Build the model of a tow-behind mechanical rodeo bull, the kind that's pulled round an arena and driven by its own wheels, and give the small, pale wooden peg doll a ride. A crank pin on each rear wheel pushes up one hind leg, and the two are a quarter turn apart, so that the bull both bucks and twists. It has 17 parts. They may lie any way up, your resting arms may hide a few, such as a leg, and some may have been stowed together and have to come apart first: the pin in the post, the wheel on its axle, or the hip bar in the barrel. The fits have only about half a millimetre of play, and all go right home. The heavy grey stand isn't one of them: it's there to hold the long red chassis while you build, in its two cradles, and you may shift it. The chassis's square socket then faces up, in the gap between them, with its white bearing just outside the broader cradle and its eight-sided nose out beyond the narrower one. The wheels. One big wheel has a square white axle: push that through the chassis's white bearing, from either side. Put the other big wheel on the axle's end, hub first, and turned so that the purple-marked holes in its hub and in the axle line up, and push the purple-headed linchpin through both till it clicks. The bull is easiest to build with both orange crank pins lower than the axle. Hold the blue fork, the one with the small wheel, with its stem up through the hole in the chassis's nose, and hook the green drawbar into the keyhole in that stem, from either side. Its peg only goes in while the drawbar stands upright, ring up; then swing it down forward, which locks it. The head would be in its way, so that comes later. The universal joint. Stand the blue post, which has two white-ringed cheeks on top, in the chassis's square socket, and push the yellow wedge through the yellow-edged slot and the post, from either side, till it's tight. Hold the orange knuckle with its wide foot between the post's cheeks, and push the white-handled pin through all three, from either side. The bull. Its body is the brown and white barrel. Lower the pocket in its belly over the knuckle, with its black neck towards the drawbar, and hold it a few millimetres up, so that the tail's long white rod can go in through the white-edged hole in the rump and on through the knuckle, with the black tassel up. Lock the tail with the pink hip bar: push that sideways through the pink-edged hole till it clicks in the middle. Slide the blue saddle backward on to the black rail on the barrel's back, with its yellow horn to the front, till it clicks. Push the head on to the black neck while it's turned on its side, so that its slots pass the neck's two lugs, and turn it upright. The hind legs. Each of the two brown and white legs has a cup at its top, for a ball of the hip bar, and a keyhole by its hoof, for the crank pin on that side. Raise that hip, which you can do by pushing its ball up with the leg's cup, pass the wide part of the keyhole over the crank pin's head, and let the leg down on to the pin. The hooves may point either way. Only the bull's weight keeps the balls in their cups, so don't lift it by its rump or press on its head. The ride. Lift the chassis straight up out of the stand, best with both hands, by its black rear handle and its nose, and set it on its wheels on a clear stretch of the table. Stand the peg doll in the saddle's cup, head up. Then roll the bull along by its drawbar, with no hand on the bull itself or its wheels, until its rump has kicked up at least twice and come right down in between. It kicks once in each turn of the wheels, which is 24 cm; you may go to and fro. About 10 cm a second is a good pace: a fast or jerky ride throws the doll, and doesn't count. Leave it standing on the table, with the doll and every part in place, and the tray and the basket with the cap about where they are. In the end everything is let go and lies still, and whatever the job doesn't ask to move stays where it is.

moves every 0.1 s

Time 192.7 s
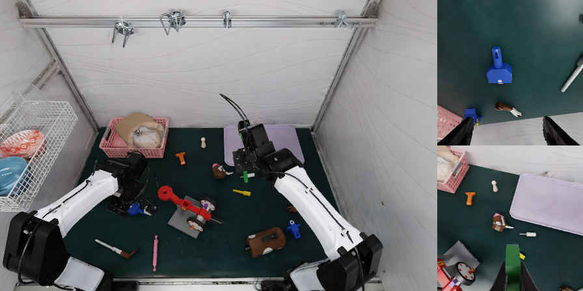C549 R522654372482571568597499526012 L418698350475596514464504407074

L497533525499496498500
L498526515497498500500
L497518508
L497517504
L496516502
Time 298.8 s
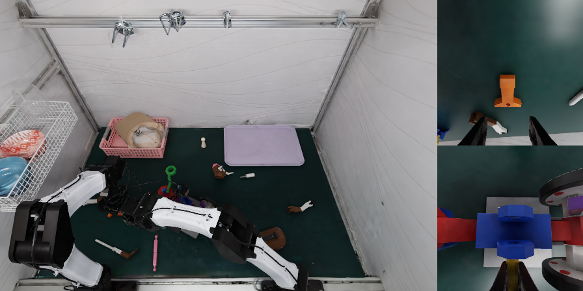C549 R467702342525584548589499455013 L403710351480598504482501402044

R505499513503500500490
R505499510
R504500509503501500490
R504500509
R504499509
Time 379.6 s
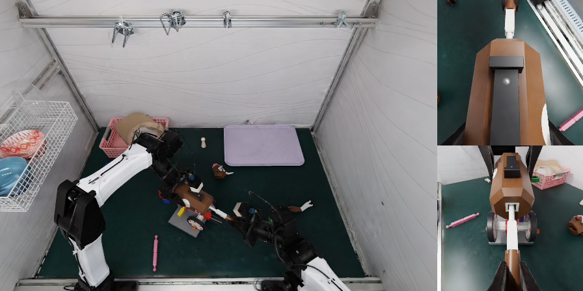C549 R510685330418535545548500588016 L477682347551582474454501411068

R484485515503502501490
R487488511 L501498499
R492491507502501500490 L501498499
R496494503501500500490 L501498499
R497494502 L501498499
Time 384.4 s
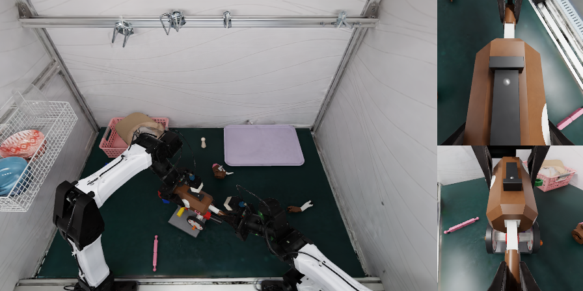C549 R504684333418537543546500589016 L476681347550583475456499410068

R496496506 L503501500
R494495506 L503501500
R494495505 L504500500
R494495504501501501490 L504500499
R494495504 L504500499
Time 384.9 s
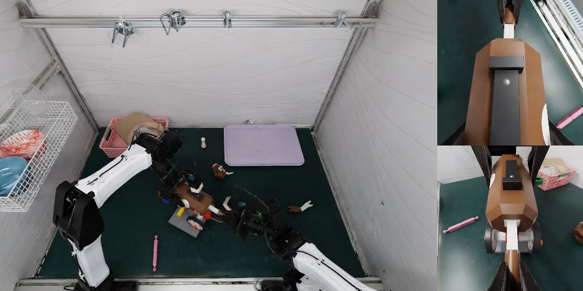C549 R504684333418538543547500588016 L476682347549584475455500410068

R494494504 L504500499
R495494504 L504500500499501497490
R497495503 L504500500499501497490
R497494503 L504500500499501497490
R497494503 L504500500499501497490
R497494503 L504500500499501497490
R497494503 L504500500499501497490
R497494503 L504500500499501497490
R497494503 L504500500499501497490
R497494503 L504500500499501497490
R497495503 L504500500
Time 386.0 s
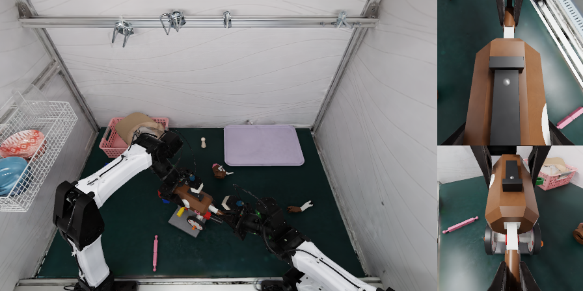C549 R503684333418538543546500589016 L476682347549584475455500411068

R497496503 L503500500
R498497502 L503500500
R498497501 L503500499
R498496501 L503500499
R498497501 L503500499
R498497501 L503500499
R498497501 L503500499
R498497501 L503500499
R498497502 L503500499
R498497502 L503500499
R498496501 L503500499
R498495501 L503500499
R498493501503499503490 L504500498
R497491501504497503490 L506500498499499499490
R496492504504499503490 L505500497
R495492507503501503490 L505500496499500499490
R492490508503501503490 L504500497
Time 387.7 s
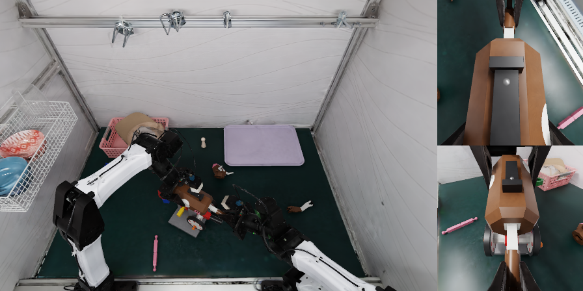C549 R503684334418538543547499588016 L476681347549583476455501411068

R489490509503501503490 L502501497499500500490
R486489510503501503490 L503500497
R484488511503501503490 L504501497
R483488511503501503490 L507501495
R483487511503501504490 L510501493498500499490
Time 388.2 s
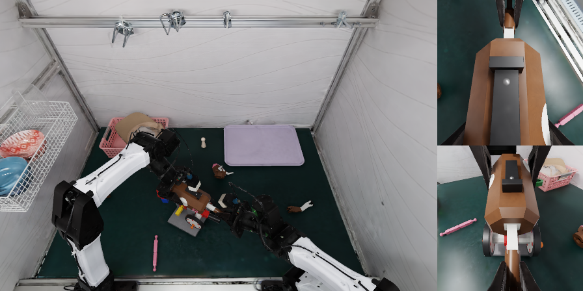C549 R500684335419539543547499588016 L474681349549584476455501411068

R482485510503501505490 L513500492
R483483509504500506490 L514499491497501497490
R491486504504500505490 L508498493498500497490
R493485502504499505490 L509498492498501497490
R494486502503499505490 L509498492498501497490
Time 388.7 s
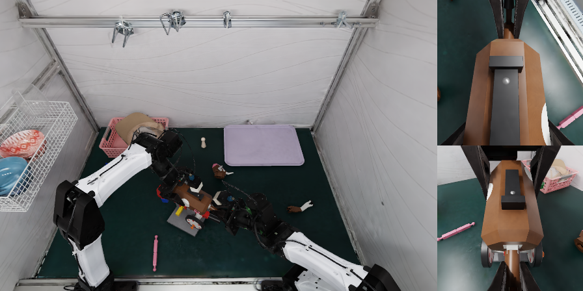C549 R497684337419539544547498588016 L476682348549584476455501411068

R495487502503499505490 L508498492498500498490
R495487502503499505490 L508498492498500498490
R495487502503499505490 L508498492498500498490
R495487502503499505490 L508498492498500498490
R495487502503499505490 L508498492498500498490
R495487502503499505490 L508498492498500498490
R495487502503499505490 L508498492498500498490
R495487501503499505490 L508499492498500498490
R495487502503499505490 L508498492498500498490
R495487501503499505490 L508498492498500498490
R495487501503499505490 L508498492498500498490
R495487501503499505490 L508498492498500498490
R495487502503499505490 L508498492498500498490
R495487502503499505490 L508498493498500498490
R494485502505498506490 L507498492497501498490
R494483503507497507490 L506498491496501497490
R493482504507498508490 L507498492497501497490
R492481504507498509490 L508497493497501496490
R494484504505499507490 L507498493497501497490
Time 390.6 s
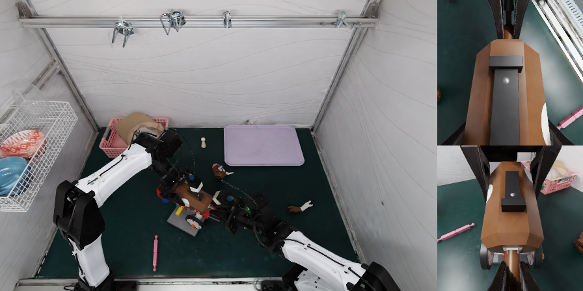C549 R496684338419538544547498588016 L476682348550583476455501411068

R496488503504500504490 L507498493497501497490
R495485502505499506490 L507498493497501497490
R494481501506497508490 L507498493497501497490
R495483502506498507490 L507498493497501497490
R496485502505498506490 L507498493497501497490
R496485502505498506490 L507498493497501497490
R496485502505498506490 L507498493497501497490
R496485502505498506490 L507498493497501497490
R496485502505498506490 L506498493497501497490
R496485502505499506490 L506498493497501497490
R496485502505499506490 L506498493497501497490
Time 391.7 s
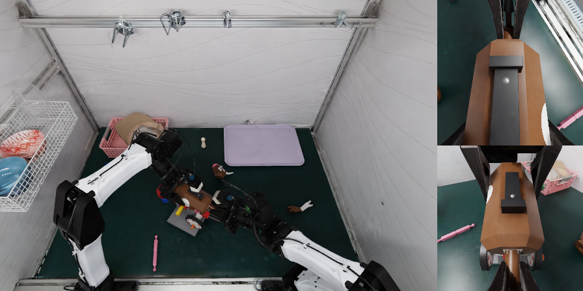C549 R496683338418538544546498589016 L476682348550583476455501411068

R496485502505499506490 L506498493497501497490
R496485502505499506490 L506498493497501497490
R496485502505499506490 L506498493497501497490
R496485502505499506490 L506498493497501497490
R496485502505499506490 L506498493497501497490
R496485502505499506490 L506498493497501497490
R496485502505499506490 L506498493497501497490
R496485502505499506490 L503500499500500500490
R496485502505499506490 L499502505503499502490
R496485502505499506490 L500501503501499501490
R496485502505499506490 L501500501500499500490
R496485502505499505490 L501500501500499500521
R496485502505499505490 L501500501500499500521
R496485502505499505490 L500501501501500500518
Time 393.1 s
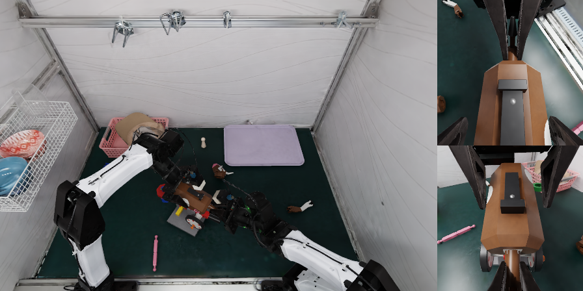C549 R496683338418537543546499589016 L481679347558577473455503411087

R497486501506499505490 L486509505504499509500
R497486501506499504490 L479513507505499512500
R497486502506499504490 L479514507505499513500
R501495501502500500490 L479514507505499513460
R504505500499501495490 L480513506505499513460
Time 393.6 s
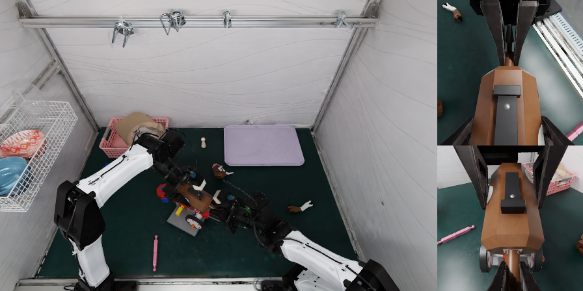C549 R496684338418536544547500588016 L481679346558577472455501411068

R502502500500500497490 L484512507506500511520
R500497500501500499490 L485512508506500510521
R500497500 L470493502501502512517
R501498501 L459471493495504511500
R501498501 L461446503499494507500
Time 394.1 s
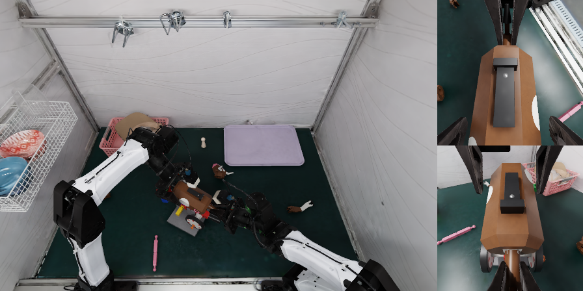C549 R496684338418536543546500589016 L473674349551582475455501411088

R501498501 L466435511504485503500
R501498501 L480447493498465502460
R501498501 L490457474492447502460
R501498501 L491474465493446501469
R501498501 L493485475500452499488
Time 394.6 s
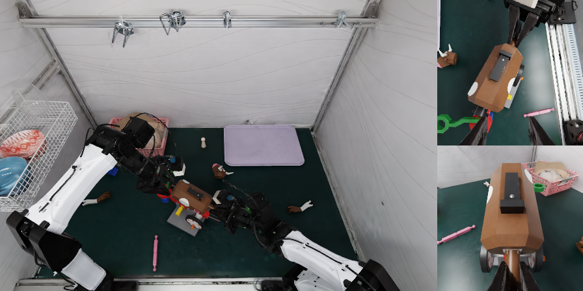C549 R496684338418536543546499589016 L464657341555584496497497400040

R501498501 L491502487502454499494
R501498501 L490513492501454499500
R501498501 L490516492502453499500
R500498502 L488513492504451498500
R500498502 L486512492505450497500
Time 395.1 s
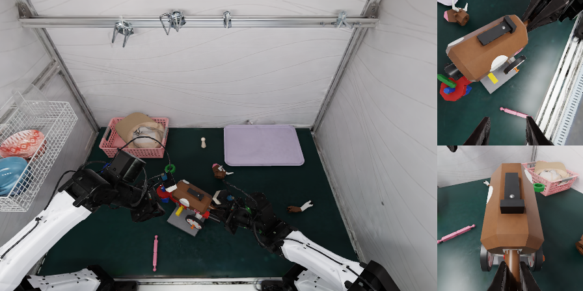C549 R496683338418537543546499589016 L458665328546586520545497411037

R500498502 L485512491505449497500
L483513491505449497500
L481514490506448496500
L480513490506450496500
L481513490507452495500
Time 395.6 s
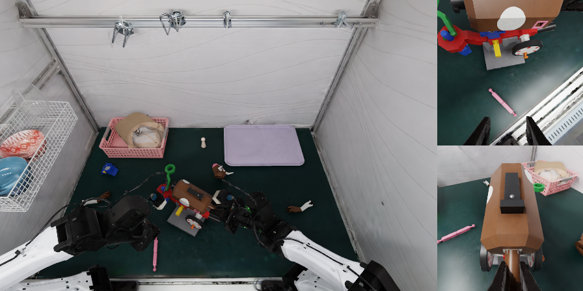C549 R496683338418537544546499589016 L452674316530587539581499441037

L482514490506455495500
L482518488506457496500
L484522488505459495500
L486526487505460494500
L490535485504459493500
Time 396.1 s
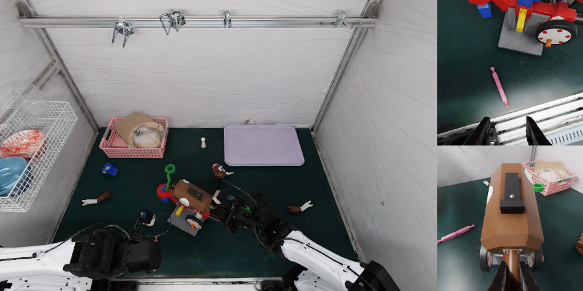C549 R496683338418537544547498588016 L449685306512587547597499477037

L494542483504459491500
L497555481502460489500
L502565478500462487500
L506555486501476490500
L511543493500490493500
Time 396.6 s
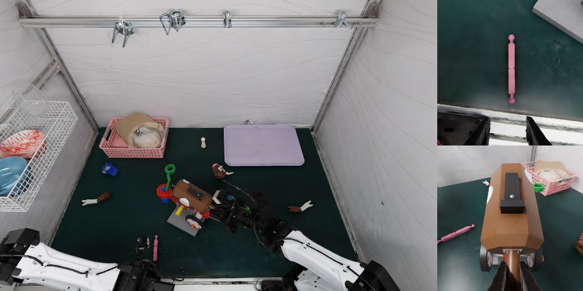C549 R496683338418537544547498588016 L445709297493588548599501513037

L510521502501499496500
L504507507503504500500
L501499507504503501500
L497498506504502502500
L497498505504501501500
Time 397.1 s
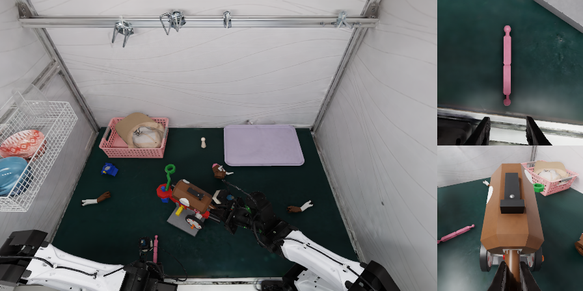C549 R496683338418537544547498588016 L447712297494588547599500512037

L497498505504500501500
L497498505504500501500
L497498505504500501500
L497498505504501501500
L497498505504500501500
L497498505504500501500
L498498503
L498499502
L498500501
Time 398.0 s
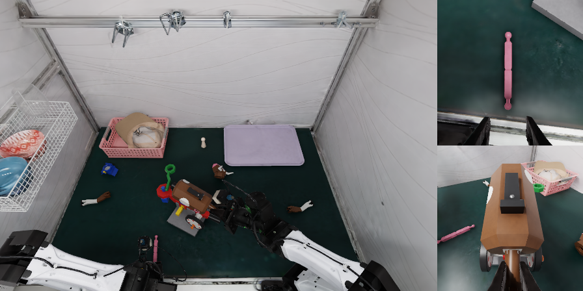C549 R496683338418537544547498588016 L446712299494587550599500512037

hold
hold
hold
hold
hold
L506508505499503499500
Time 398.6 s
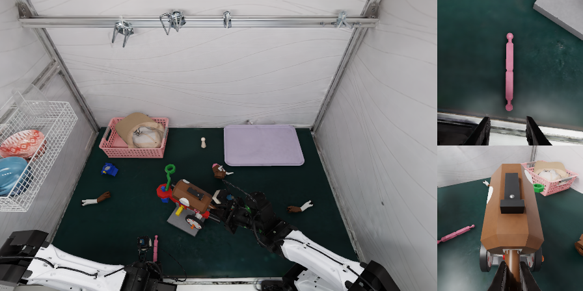C549 R496683338418537544547498588016 L446712299493586550599500513037

L511516511499504498500
L512523515499504497500
L514525517500504495500
L512520512500503495500
L509514508500502496500
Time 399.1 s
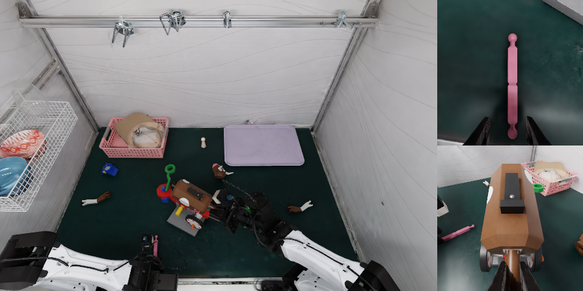C549 R496683338418537544547498588016 L444720304491586550599503512037

L507508504500501497500
L503505503500500499500
L503503502
L504501502
L505500502
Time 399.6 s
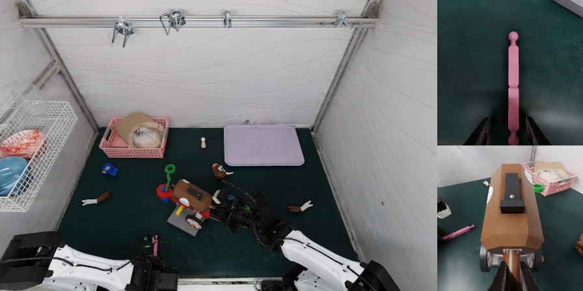C549 R496683338418537544547498588016 L444722304491586549599504512037

L505500502
L505500502
L505500502
L505500502
L504500501
L503500500
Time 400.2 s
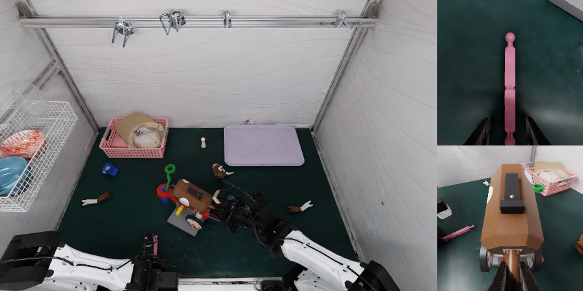C549 R496683338418537544547498588016 L445722305492587549599502512037

hold
hold
hold
hold
L500500500500500500463
L500500500500500500463
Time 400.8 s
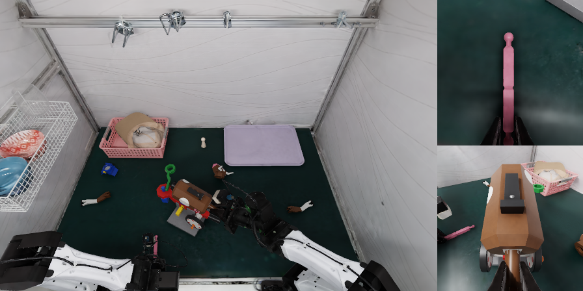C549 R496683338418537544547498588016 L445723305492587549599502512012

L500500500500500500486
L500500500500500500491
L500500500500500500491
L500500500500500500491
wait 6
L490478500499503507491
L481455499498506515491
L511438503499523516491
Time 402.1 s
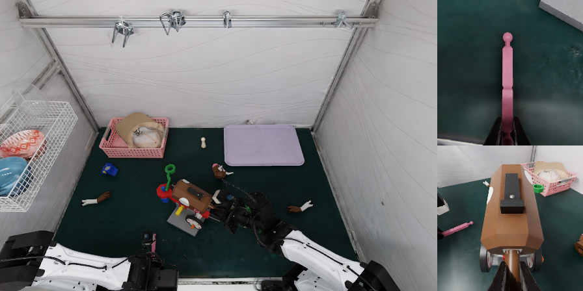C549 R496683338418537544547498588016 L445715305491586549600506508010

L541434507500538515491
L548439509501542516491
L544444510502540516491
L533446510504537517491
L528445510505535517491
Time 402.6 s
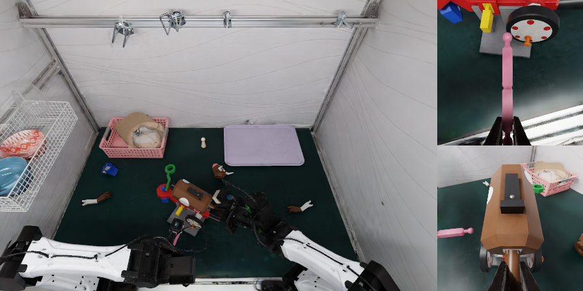C549 R496683338418537544547498588016 L465691307505585553591518464010

L523460510503523509491
L521475511501511501491
L512491510500503498491
L510497508499499497491
L509496505499498496491
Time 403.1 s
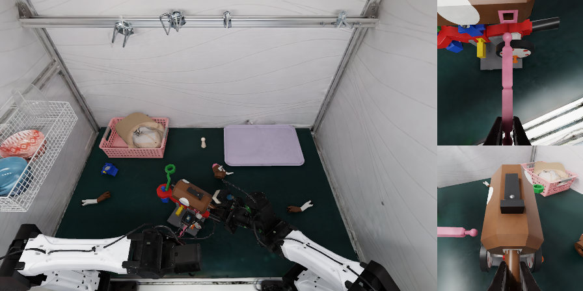C549 R496683338418537544547498588016 L469684311506584554585523453010

L507496503499498497491
L507495501499499496491
L507494501499499496491
L508494501499499495491
L508494501499499495491
L508494500499499495491
L508494500499499496491
L507495500499499496491
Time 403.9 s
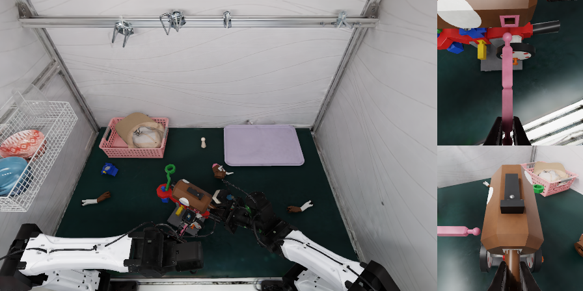C549 R496683338418537544547498588016 L470684312507584554586522454010

L505497500
L502501499
L501501498
hold
hold
